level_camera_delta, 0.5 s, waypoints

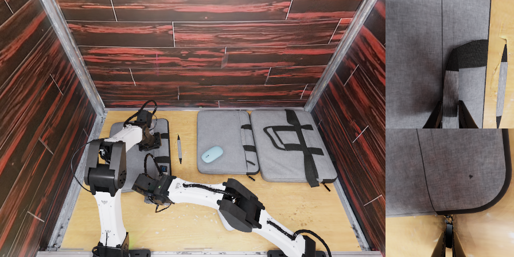R -155 887 357, -23 91 34, 97 26 -4, 10. L -183 861 593, 17 92 35, 97 -22 11, 18. Camera 905, -1 78 63, 100 1 0

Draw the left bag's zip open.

R511500499515475491490 L499502500501500500482
